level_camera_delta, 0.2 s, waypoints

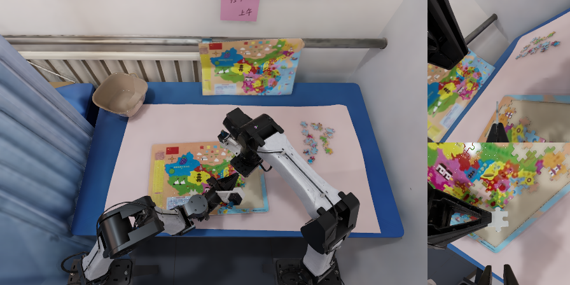R 91 725 276, -1 100 1, 71 0 70, 13. L 63 799 276, 71 -1 70, 53 66 -53, 1. Camera 904, -2 89 45, 100 2 0

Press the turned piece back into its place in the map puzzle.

R500503501498500499499 L500500500451501453499
